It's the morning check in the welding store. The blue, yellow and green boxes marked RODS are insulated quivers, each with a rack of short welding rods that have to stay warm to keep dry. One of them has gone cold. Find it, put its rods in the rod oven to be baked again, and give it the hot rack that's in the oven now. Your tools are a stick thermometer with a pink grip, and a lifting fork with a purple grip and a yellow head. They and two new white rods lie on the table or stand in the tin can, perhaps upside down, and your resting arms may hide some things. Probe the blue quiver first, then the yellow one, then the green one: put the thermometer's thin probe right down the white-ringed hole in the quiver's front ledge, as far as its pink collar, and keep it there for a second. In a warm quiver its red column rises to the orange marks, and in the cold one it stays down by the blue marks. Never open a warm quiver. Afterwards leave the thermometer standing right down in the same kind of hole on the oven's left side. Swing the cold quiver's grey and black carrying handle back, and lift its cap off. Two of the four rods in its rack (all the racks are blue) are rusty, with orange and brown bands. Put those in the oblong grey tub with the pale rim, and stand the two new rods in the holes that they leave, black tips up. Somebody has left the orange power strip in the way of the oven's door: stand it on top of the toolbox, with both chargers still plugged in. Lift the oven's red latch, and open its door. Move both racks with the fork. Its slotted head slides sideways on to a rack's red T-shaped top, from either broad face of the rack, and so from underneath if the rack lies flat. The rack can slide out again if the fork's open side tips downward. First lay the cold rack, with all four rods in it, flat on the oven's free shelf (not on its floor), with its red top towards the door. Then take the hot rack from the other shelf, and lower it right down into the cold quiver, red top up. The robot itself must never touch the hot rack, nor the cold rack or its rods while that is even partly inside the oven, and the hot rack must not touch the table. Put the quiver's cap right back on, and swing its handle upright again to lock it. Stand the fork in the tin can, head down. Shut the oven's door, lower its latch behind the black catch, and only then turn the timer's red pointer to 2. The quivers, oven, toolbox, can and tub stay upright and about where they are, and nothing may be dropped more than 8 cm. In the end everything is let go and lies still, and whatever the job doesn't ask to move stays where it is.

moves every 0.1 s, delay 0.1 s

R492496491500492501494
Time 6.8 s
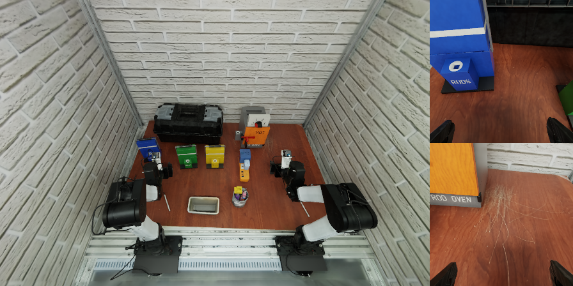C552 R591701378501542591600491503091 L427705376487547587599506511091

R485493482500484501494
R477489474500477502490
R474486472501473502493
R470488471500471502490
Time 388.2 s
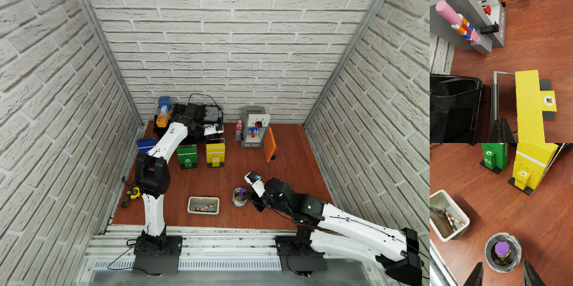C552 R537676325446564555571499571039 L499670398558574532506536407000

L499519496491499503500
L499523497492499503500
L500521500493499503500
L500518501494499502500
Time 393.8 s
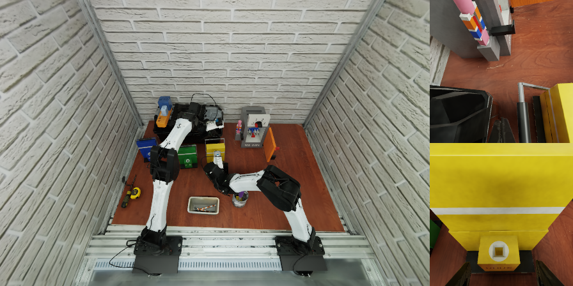C552 R505708380495547588600498507063 L504683411569569521506524403000

R494499499 L498518504501499500500
R494499499 L498512504
R494499499 L499507503
R495500499 L499505502
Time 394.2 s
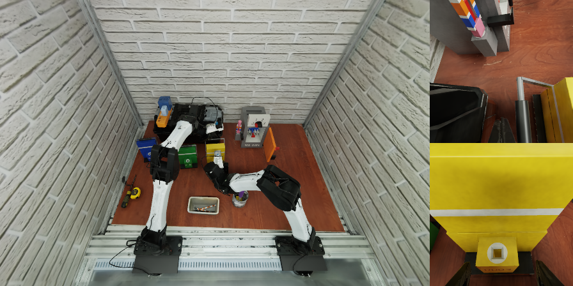C552 R505708380494546588600498507063 L504687412569570521506523403000

R495502503 L498505501
R497504506 L498505500
R497506508 L498505500
R500504506 L498503500
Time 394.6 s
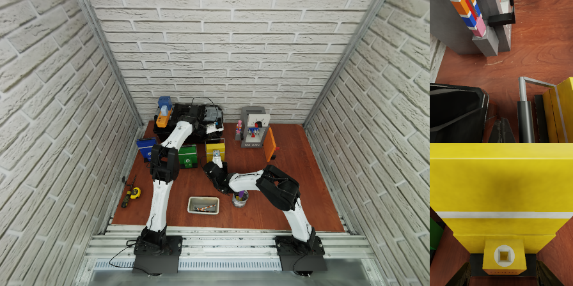C552 R504708381492546588600499509063 L504688412569569522507524403000

R501504507
R501503507
R500504509
R501504508 L500498499
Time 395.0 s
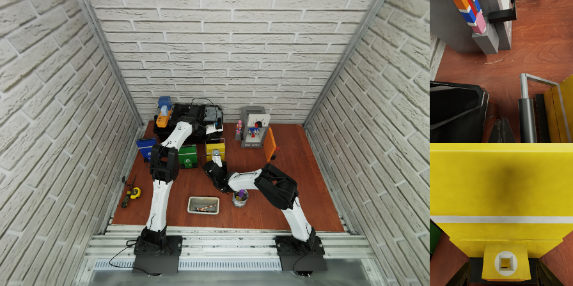C552 R503710383492547588600498509063 L503689412569569522507524403000

R501503506 L500498499
R501501503 L500498499
L500498499
L500498499
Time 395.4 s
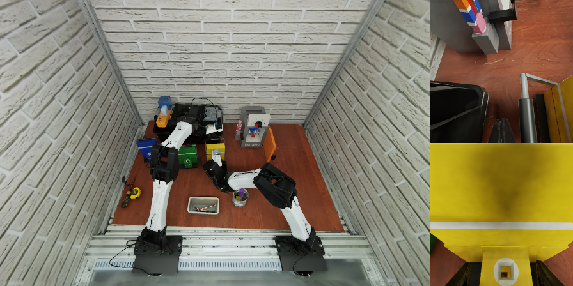C552 R503711384492547588600498509063 L503689412569569522507524403000

R501500501500500501495 L500498499
R501500501500500500495 L500498499
R501500501500500500490 L500498499
R501501501500501500490 L500498499
R501501500500500500490 L500498499
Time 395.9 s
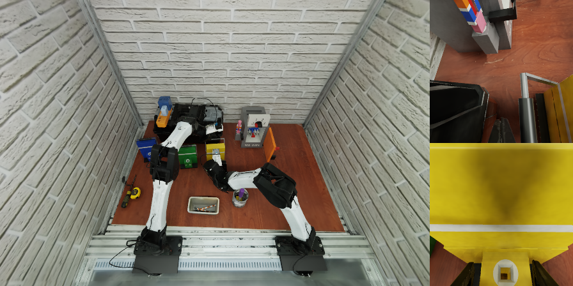C552 R503710385492547588600499510054 L503689412568569522507524403000

R501501500500500500490 L501498499
R501500500500500500490 L500498499
R501501499499500500490 L500498499
R500501499499500500490 L500498499
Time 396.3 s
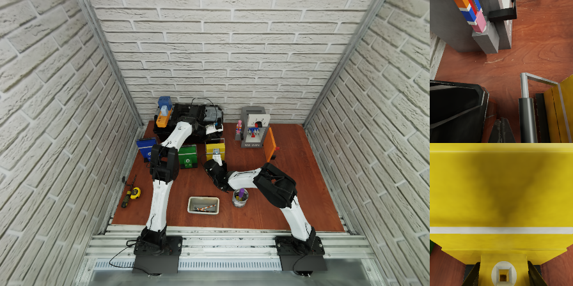C552 R504710385492546588600499509040 L503689412568569522507524403000

R500501499499500500490 L501498499
R499501498499500500495 L500498499
R499501498499500500495 L500498499
R500501499499500500495 L500498499
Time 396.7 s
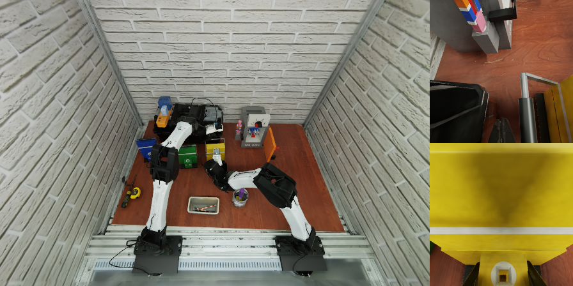C552 R504710385493546588600499509040 L503689412568569522507524403000

R500501499499500500505 L500498499
hold
hold
hold
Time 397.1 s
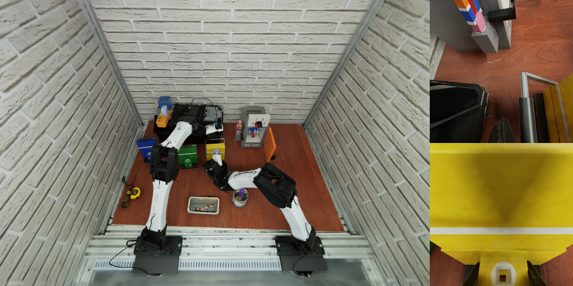C552 R504710385493546588600499509040 L503689412568570522507524403000

hold
hold
L501498496501500500490
L502497491
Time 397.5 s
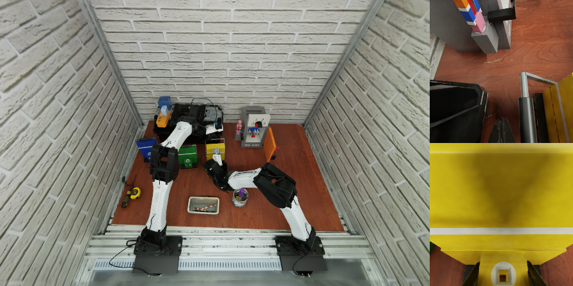C552 R504710385493547588600499509040 L503689412568570522507523403000

L502495488
L501496489
L503496491
L504496491
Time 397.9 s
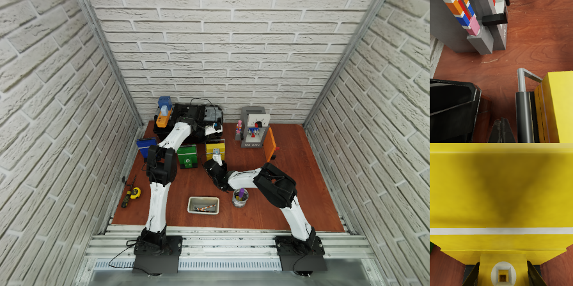C552 R504710385493547588600499509040 L502686408568570522507523403000

L505496491
L505495491
L505495491
L505494491
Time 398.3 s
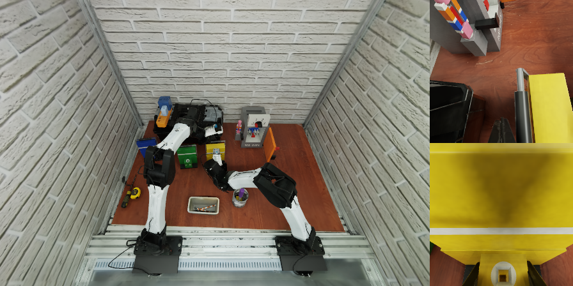C552 R504710385493547588600499509040 L502685403568570521507522403000

L505494491
L505494492
L505496496
L505499497
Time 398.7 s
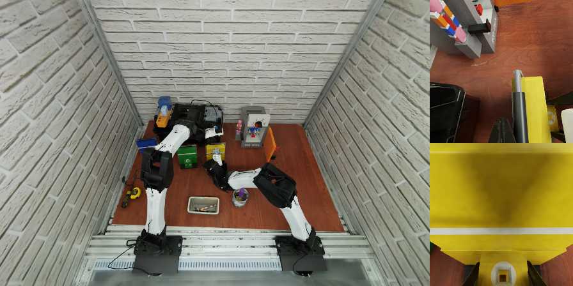C552 R504710385493547588600499509040 L503682399568570521507522403000

L504501498
L504502497
L504503496
L504503496
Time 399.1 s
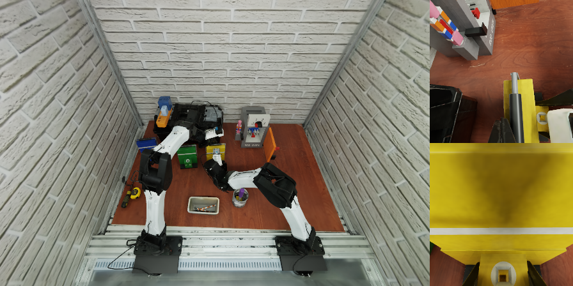C552 R504710385493547588600499509040 L503682396568570521507523403000

L504503497
L504504499
L504505500
L504506501
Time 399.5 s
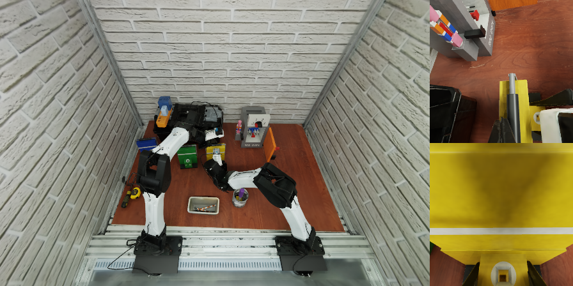C552 R504710385493547588600499509040 L503681395568569523508524403000

L504506501
L504506501
L503506501
L503505501
L502505500
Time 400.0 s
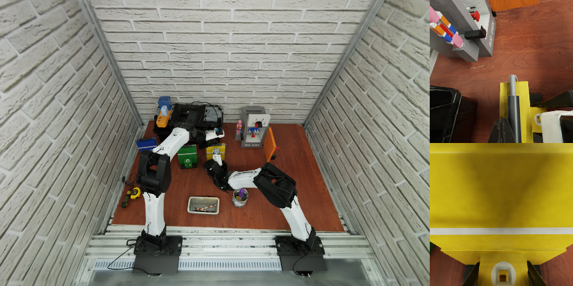C552 R504710385493547588600499509040 L504681395568569523508525404000

L501505500
L500505500
L500504499
L500504499
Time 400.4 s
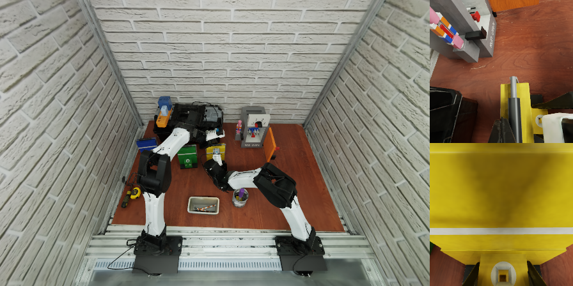C552 R504710385493547588600499509040 L504681396568569524508526404000

L500504499
L500504499
L500504499
L500504499
L500504499
L500504499
L499504499
L500504499
R500501499500500500490 L499499504
L498494509
R500501500500500499523 L499481509
R501501500500500500523 L499468508
R500499501501500500517 L498455506
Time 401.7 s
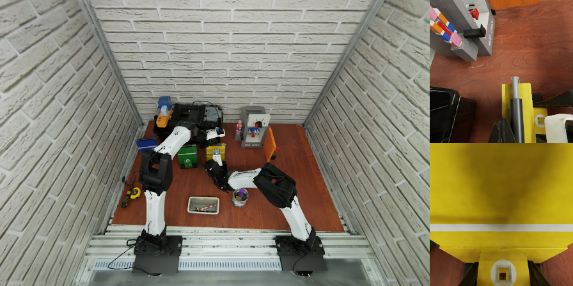C552 R504712384493549587600498509054 L504681396568571521507522403000

R497492504503501503500 L498448505504500498500
R495485498504501503500 L498462504503500498500
R496481490504501503500 L497479503
R499478484504501503500 L497491503
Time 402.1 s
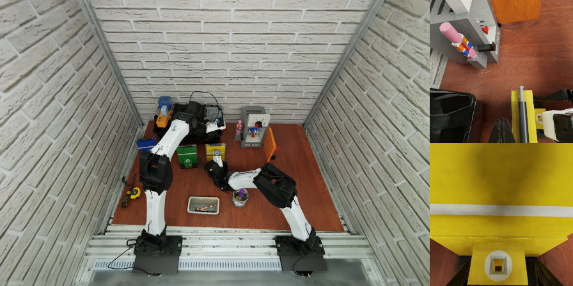C552 R505713383494550586599496510062 L505669397568570522508524403000

R499474479504501503500 L498493505
R498476485504501503500 L499490507503500498500
R499481494504502503500 L499488508505500498500
R511477497503503502490 L500488507505501498500
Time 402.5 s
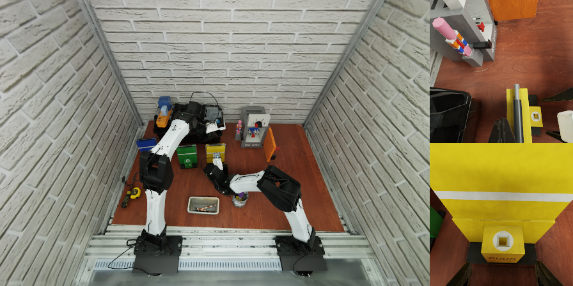C552 R504709378492549587599498511062 L504670396567571521507521403000

R522469495503503501490 L500491505504501498500
R529459494503503501494 L500493504503501499500
R530452496504502502490 L500496503
R533455498503502501491 L500498502
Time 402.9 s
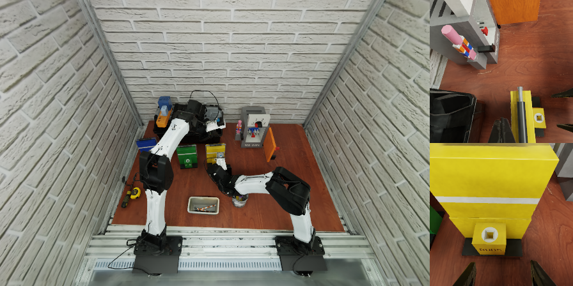C552 R510703374492549587599499510051 L505667397568570522507524403000

R535464499502502500495
R536469499500501499492 L499502500
R535470498500500498492 L499502500
R535470498500500498495 L499502500
